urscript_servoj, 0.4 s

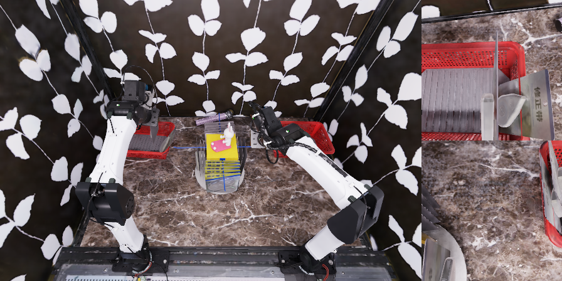R joints 32 93 95 -54 23 22, 390 -144 256, 67 -5 -74, 0 -100 7, 19. L joints -1 98 111 -60 -2 6, 456 297 295, 66 2 -75, -7 -99 -9, 3. Camera -129 55 874, 63 0 -78, 1 -100 1
servoj([0.5521, 1.6304, 1.6500, -0.9441, 0.4099, 0.3847]) # right
rq_move(204) # right
servoj([-0.0143, 1.7181, 1.9381, -1.0398, -0.0377, 0.0969]) # left
rq_move(248) # left

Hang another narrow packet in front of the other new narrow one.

servoj([0.4261, 1.7154, 1.7218, -0.9041, 0.3523, 0.2442]) # right
rq_move(202) # right
servoj([0.0024, 1.4871, 1.7130, -1.0591, 0.0383, 0.0516]) # left
rq_move(255) # left
